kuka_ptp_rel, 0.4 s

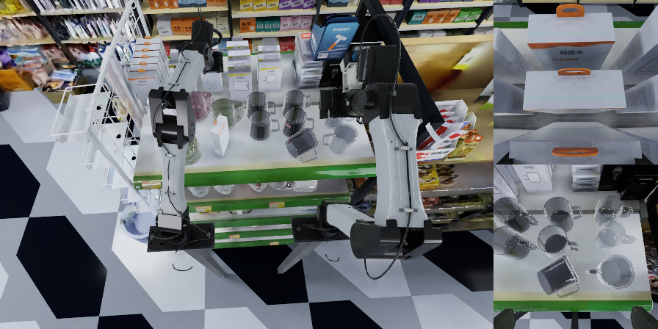R joints -5 61 79 -69 -4 -4, 259 -241 296, 64 1 -77, 1 -100 -1, 92. L joints -11 136 127 -41 -6 -8, 609 130 141, 66 -1 -76, -1 -100 1, 69. Camera -188 23 827, 47 -2 -88, -6 -100 -1

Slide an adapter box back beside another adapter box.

R: GRIP(92.2)
L: PTP_REL {A1 -0.04, A2 0.19, A3 -0.08, A4 0.01, A5 -0.14, A6 -0.07}
L: GRIP(65.6)
